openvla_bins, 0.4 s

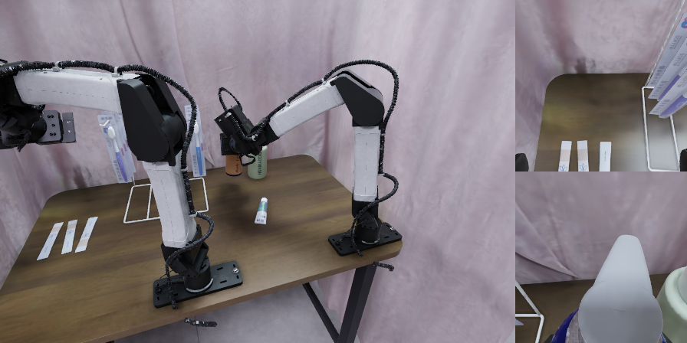R -78 -94 927, -24 -11 96, 97 -10 23, 56. L -489 -83 661, -27 9 96, 95 -14 28, 94. Camera 559, 0 -86 -50

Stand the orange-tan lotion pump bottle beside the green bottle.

105 120 153 131 134 127 40 128 128 128 128 128 128 255
